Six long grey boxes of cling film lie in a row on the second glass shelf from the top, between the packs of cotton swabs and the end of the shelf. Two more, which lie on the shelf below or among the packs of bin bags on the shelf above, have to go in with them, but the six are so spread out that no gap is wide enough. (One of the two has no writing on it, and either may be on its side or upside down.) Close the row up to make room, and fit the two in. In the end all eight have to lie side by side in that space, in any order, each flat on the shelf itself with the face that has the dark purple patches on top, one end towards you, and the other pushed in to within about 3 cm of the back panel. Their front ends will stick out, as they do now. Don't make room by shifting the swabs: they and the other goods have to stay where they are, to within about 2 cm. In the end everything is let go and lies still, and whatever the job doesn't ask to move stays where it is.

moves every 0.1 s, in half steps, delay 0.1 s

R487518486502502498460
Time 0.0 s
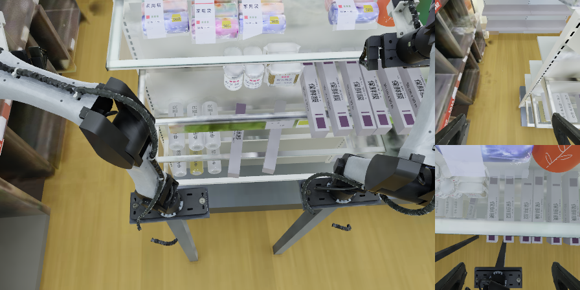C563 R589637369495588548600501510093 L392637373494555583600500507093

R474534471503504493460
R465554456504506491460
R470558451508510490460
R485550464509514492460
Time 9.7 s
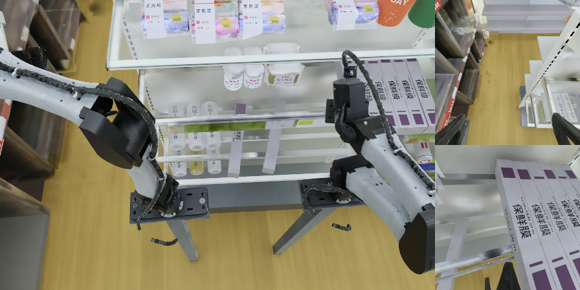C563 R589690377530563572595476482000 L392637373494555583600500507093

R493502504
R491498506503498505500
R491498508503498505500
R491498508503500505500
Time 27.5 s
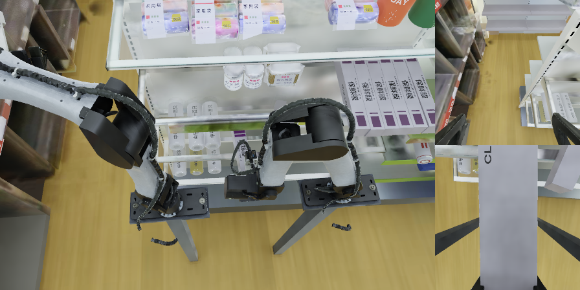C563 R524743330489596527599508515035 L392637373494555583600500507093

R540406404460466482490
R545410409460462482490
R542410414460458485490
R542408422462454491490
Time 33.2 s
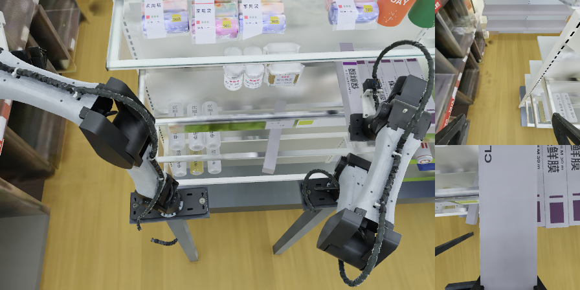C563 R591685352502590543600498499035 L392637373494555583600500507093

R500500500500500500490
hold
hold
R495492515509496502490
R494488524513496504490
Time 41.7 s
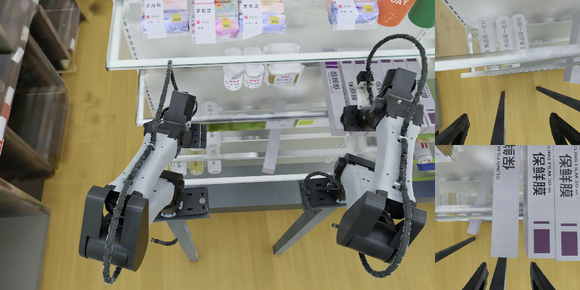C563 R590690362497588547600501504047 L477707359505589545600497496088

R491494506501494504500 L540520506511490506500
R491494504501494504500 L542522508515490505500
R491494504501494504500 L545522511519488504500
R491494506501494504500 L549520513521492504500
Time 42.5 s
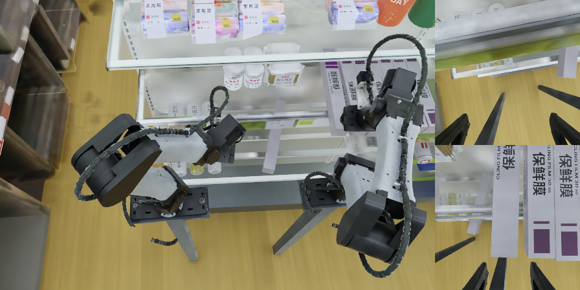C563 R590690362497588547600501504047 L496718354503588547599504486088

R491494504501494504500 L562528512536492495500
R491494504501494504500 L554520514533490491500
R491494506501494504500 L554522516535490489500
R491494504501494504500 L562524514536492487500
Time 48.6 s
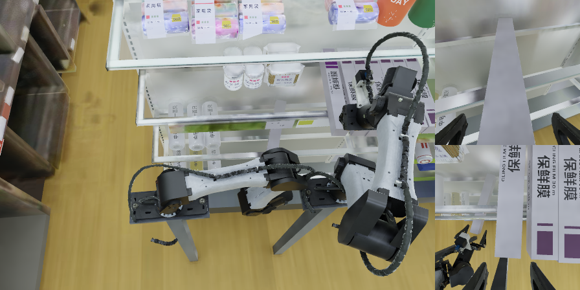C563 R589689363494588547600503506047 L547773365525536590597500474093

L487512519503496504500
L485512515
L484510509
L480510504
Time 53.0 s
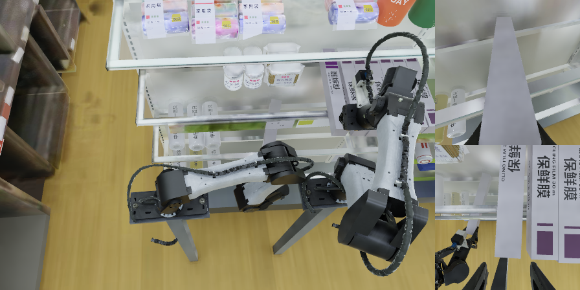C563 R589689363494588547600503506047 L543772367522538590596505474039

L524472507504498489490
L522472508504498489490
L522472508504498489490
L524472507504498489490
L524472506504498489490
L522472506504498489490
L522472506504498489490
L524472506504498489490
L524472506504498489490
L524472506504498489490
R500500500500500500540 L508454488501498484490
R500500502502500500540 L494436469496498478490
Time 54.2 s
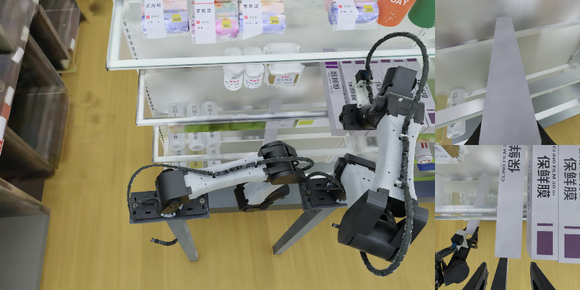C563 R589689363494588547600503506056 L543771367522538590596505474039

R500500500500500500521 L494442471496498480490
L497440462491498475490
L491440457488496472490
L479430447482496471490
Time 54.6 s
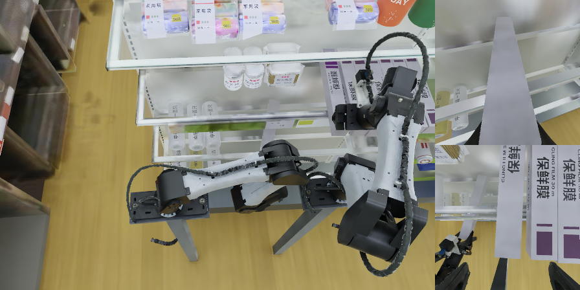C563 R589689363494588548600503506087 L539762361525541588596498473039

L486450460487496476490
L492454461481496475490
L491452457475496476490
L484444452471498479490
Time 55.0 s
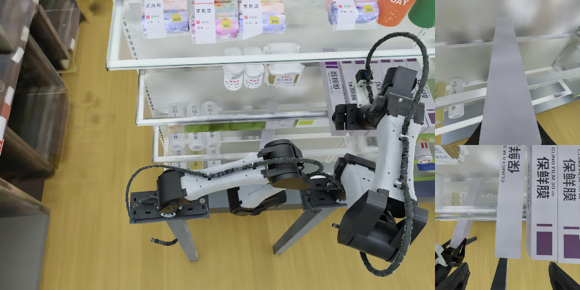C563 R589689363494588548600503506087 L537754355528545585596488474039

L491436447465498478490
L495440446461498477490
L491460455466498484490
L489462453462498485490
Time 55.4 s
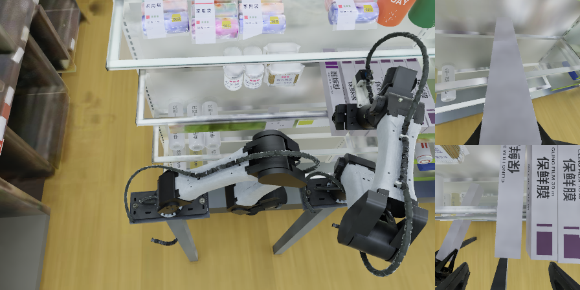C563 R589689363494588548600503506087 L537740347536554576592469478039

L484464450457498488490
L485452446452500485490
L489446443450500483490
L487458445448500486490
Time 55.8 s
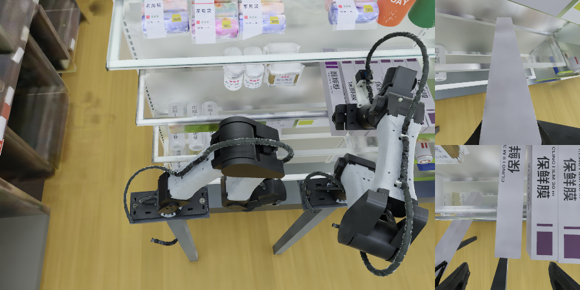C563 R589689363494588547600503506087 L536731342542563566589456485039

L481468445447500488490
L474476450445500492490
L472480453444500493490
L472484461444498495490
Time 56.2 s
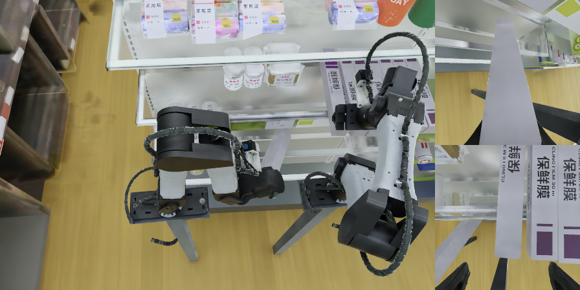C563 R589689363494588547600503506087 L536721335551570549582443496039

L474486462442498493490
L475488468442496493490
L476488470440496494490
L476486474439496492490
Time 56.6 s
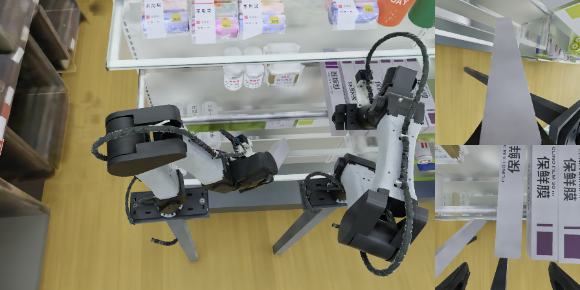C563 R589689363494588547600503506087 L533716333555576533577438515039

L479484476441498489490
L484478479440498485490
L487474478441498481490
L488468480440498477490
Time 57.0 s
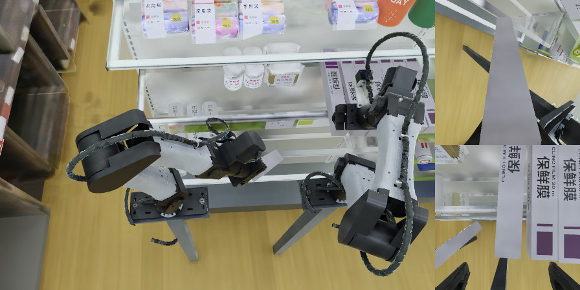C563 R589689363494588547600503506087 L528713335557580518571440537039

L490462480442498475490
L490456480444498472490
L491452477443498471490
L490448480444498466490
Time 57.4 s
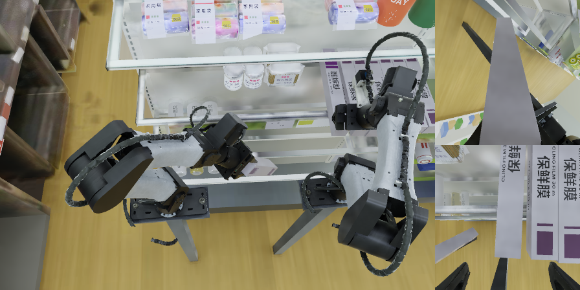C563 R589689363494588547600503506087 L521711337563577505559448562039

L490446480448498463490
L488446480449498461490
L487444478451498459490
L488442482453496456490
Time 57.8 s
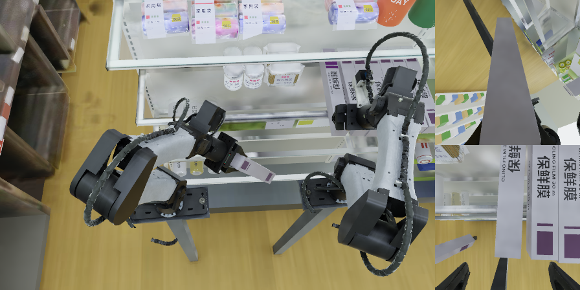C563 R589689363494588547600503506087 L516708338570571498546456577039

L488442482452494454490
L489442486452492452490
L490438490454488452490
R486502503503490504500 L491434498455486450490
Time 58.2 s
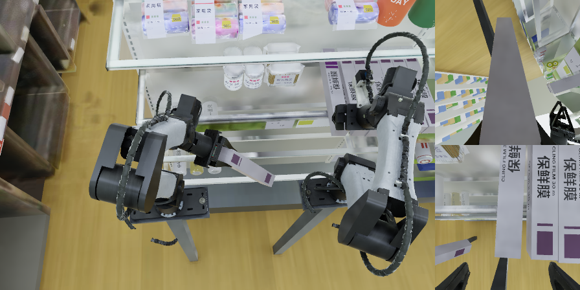C563 R589689363494588547600503506087 L509706340579562494531468589039

R473502505505480505500 L491430504459482447490
R453504509510466508500 L489428508458478445490
R439506510512456510500 L490426510458476445490
R432510507514450511500 L488424513458472443490
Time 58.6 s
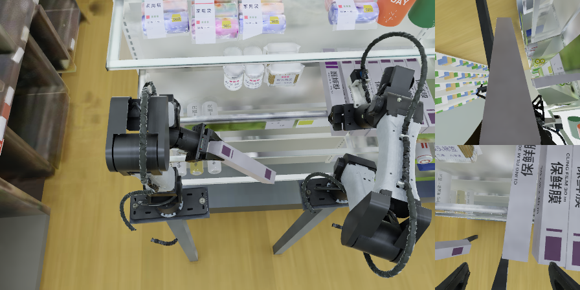C563 R585689364488587548599505517087 L503703344586550496516480597039

R430512506515448513500 L487422515458470443490
R429510504517448515500 L484422513458466441490
R429510502518446517500 L482420514456462442490
R429512500518446517500 L478418514456460442490
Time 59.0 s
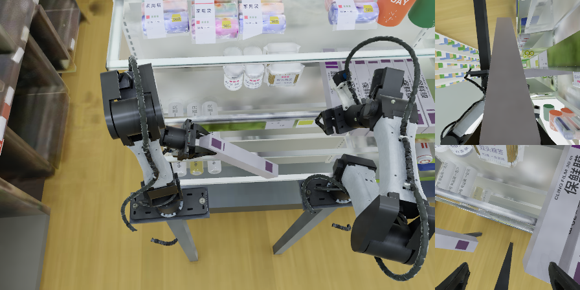C563 R574690365468582547589509544087 L497700348594534502500494600039

R430516498516446517500 L473416518454458442490
R434518495516444519500 L469416518454460442490
R439518492514444520500 L465416521451460440490
R443518489514444520500 L480426514462472452490
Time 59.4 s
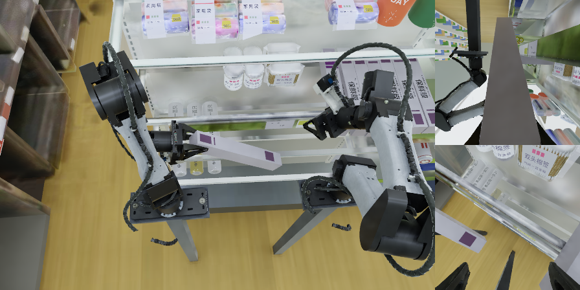C563 R565692364451577541574512566087 L490696349598517513485507599039

R444518485516442519500 L494438509471482465490
R447518480516442519500 L502460498482498481490
R451518477514442518500 L504478489488506490490
R456518474511442516500 L504478491484506491490
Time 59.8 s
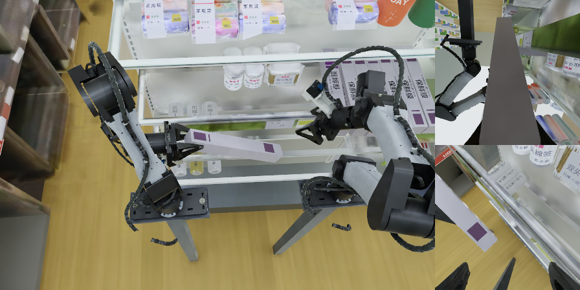C563 R559695363438572530555514582087 L488695349598513516483506598039

R462518471509442515500 L505474493481502487490
R469516469509442515500 L506468499478496484490
R476512470509442513500 L507464503476494482490
R483514465506442511500 L507462503476492482490
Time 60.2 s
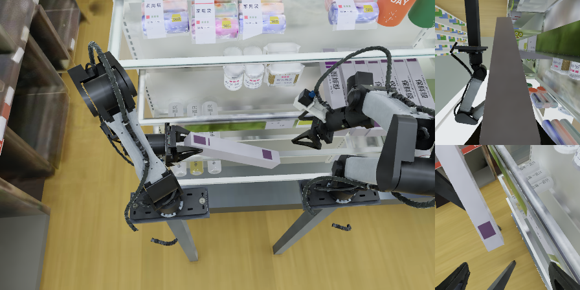C563 R554700360429569510530517594087 L488696348598516512488503599039

R489518455502444512500 L507462503476492480490
R492512459500460510500 L507460505476492480490
R494512460500468508500 L509460504474492481490
R497510464497474505500 L507460505474492481490
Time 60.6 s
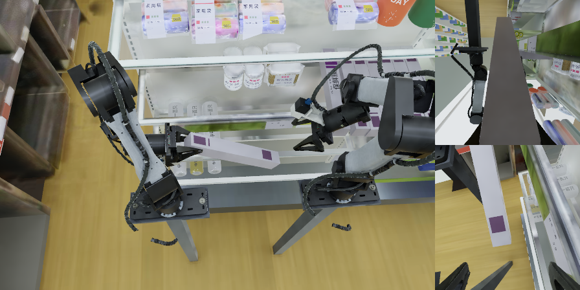C563 R553704357426567493503514599087 L488697348598516511488502599039

R497516466493476504500 L507460505474490481490
R499516465490480502500 L507460505474490481490
R501516465490482500500 L507460505474492481490
R502514467490484500500 L507460505474492481490
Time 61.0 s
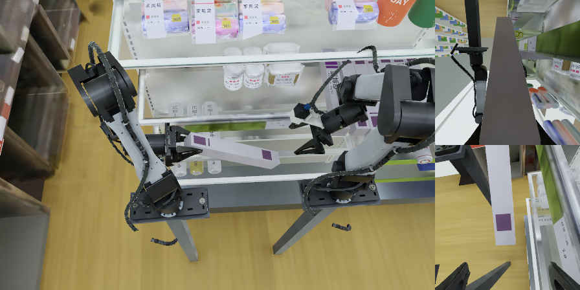C563 R553707355427566485493514599087 L488697348598516511488502599039

R500510469490488500500 L507460505474492481490
R497500476492492502500 L507460505474490481490
R494492481495496503500 L507460505474490481490
R494492481493498504500 L507460505474490481490
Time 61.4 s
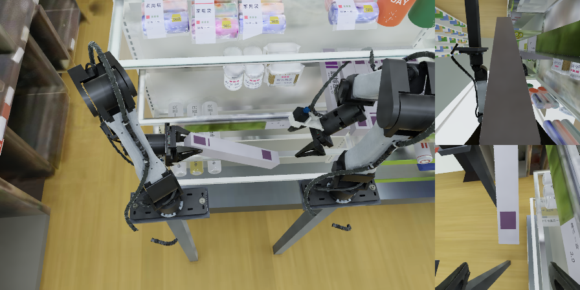C563 R553708354427566482488514598087 L488697348598516511488502599039

R494492481493500504500 L507458505474492481490
R496492480493500504500 L509458502473492479490
R496492480493500504500 L507458505474490481490
R496492480493500504500 L507458505474490481490
R496492480491500504500 L507458505474490481490
R496492480491500504500 L507458505474492481490
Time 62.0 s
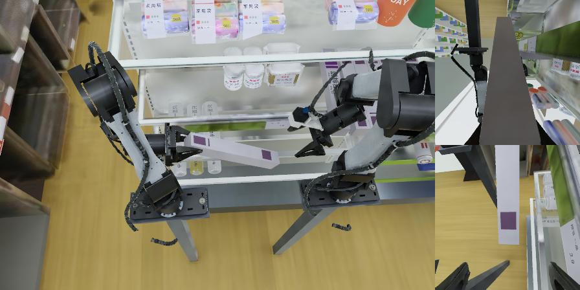C563 R552708354427566482488514598087 L488697348598516511488502599039

R496494482491500504500 L507458505474490481490
R496494482491502504500 L507460503474492481490
R497494484490502502500 L507462503474492481490
R497494484490502502500 L507462503474492481490
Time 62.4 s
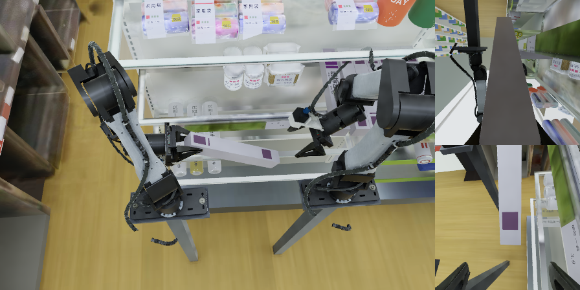C563 R552708354427566482487513598087 L488696348598516512488502599039

R497494484490502502500 L506462501474492481490
R496494482490502502500 L506462501474492481490
R497494484490502502500 L506462501474494481490
R497494484490502502500 L508462500474494481490
R496494482490502502500 L508462500474494481490
R497494484490502502500 L506462501476492482490
R496494482490502502500 L506462501476492482490
R496494482490502502500 L506462501476492482490
R478494480493504505500 L507462503476494482490
R461492477495506507500 L507462503476494482490
R444496476498508511500 L506464501476494482490
R437500482498512513500 L506468499476494484490
R440514487498512513500 L506468499478496484490
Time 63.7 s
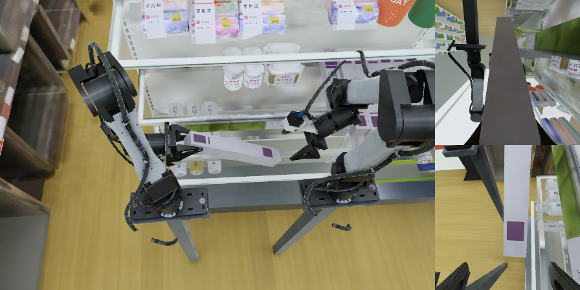C563 R546708351426565482485510598087 L488695348598514513486504599039

R445526492498512513500 L506470499478496484490
R457534498498512511500 L506470499479496486490
R464538505498512509500 L506470499479496486490
R471538508498510509500 L506470499479496486490
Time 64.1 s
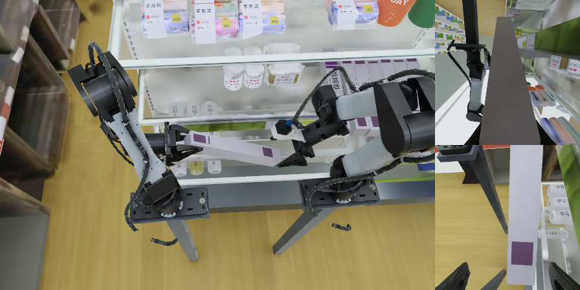C563 R539713348424563483486509599087 L488695348598514513486504599039

R477538509500510508500 L506470499479496486490
R481536508503508505500 L506470499479496486490
R485536507505506505500 L506470499479496486490
R487534507505504503500 L505472497481496485490
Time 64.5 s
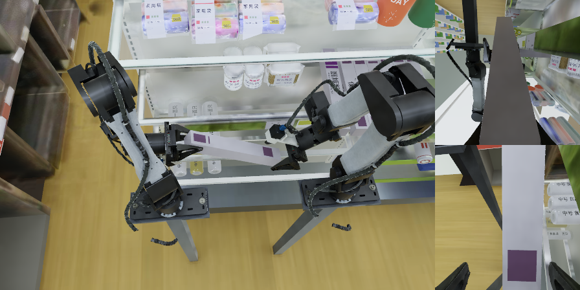C563 R536719349423562485487508599087 L488695349598513514485506599039

R493534505505504503500 L505476497483498487490
R495528505504504501500 L504482497486500491490
R498524502 L504486497488500492490
R498522500 L503488495491500494490
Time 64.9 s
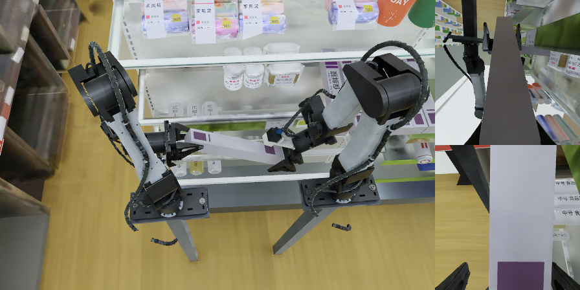C563 R535723350423562487488506599087 L489693349598511514485509598039

R501522496 L501488496491500494490
R503524493500504498500 L501490496491500494490
R503524493 L501490496491500494490
R502518491 L501490496491502494490
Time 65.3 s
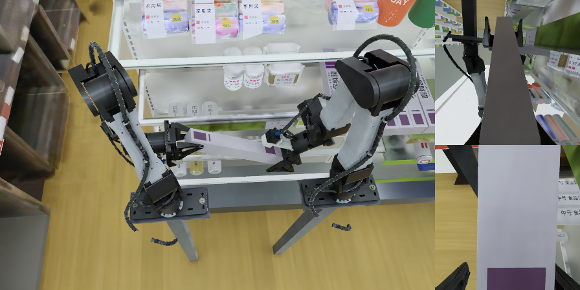C563 R534726351422562488488505599087 L489693349598511515484509598039

R503512493 L501490496491502494490
R505506493 L501490496491500494490
R506508491 L501490496491500494490
R506508487495504497500 L503490495491500494490
